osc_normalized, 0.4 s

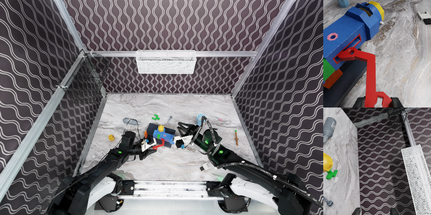R 263 -47 257, 69 71 -11, 29 -14 95, 28. L 195 98 108, 26 -82 -51, -95 -30 1, 26. Camera -104 45 890, 62 1 -79, 1 -100 0

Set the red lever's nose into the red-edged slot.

[0.000, 0.000, 0.000, 0.000, 0.000, 0.000, 0.36, 0.044, -0.016, -0.001, -0.002, -0.003, -0.003, 1.00]
